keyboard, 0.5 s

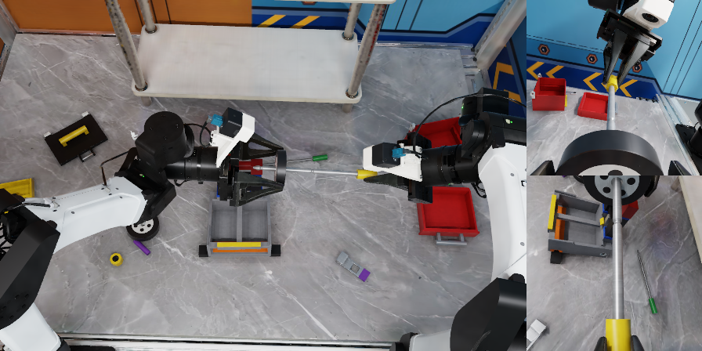R 194 682 333, -73 65 20, 4 -25 97, 16. L 36 677 339, 100 4 -4, -3 -20 -98, 75. Camera 890, 2 90 43, 100 -2 0

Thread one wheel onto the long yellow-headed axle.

R> d4 f9 s26 k2 x15 L> a15 r1 w1
